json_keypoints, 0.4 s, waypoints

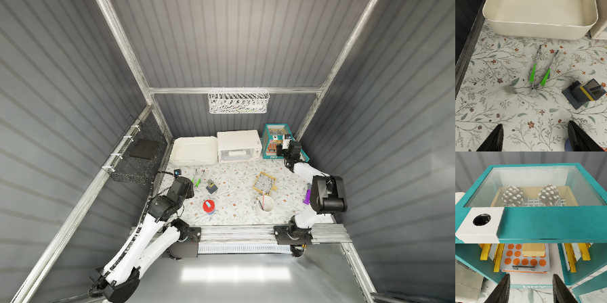R 492 -319 191, 92 0 -39, -1 -100 -1, 43. L 195 284 208, 70 12 -71, 17 -99 0, 61. Camera -115 49 882, 63 0 -77, -1 -100 -1
{"right": {"points": [381.7, -318.2, 238.1, 492.2, -287.3, 191.1, 491.7, -350.2, 190.5]}, "left": {"points": [111.1, 269.6, 292.7, 201.5, 244.2, 207.8, 187.8, 323.5, 207.6]}}

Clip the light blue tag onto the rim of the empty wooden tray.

{"right": {"points": [370.1, -318.9, 236.8, 480.2, -288.5, 188.0, 479.1, -352.5, 187.7]}, "left": {"points": [111.2, 269.6, 292.6, 201.6, 244.2, 207.7, 187.8, 323.4, 207.5]}}
